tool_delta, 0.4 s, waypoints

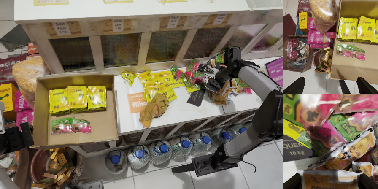R 457 728 473, 3 95 32, 45 -30 84, 86. L -333 558 133, -14 83 54, 96 -1 26, 90. Camera 815, 10 89 45, 99 -11 0

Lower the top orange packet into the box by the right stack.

R596412414509511497495 L500500500500500500501
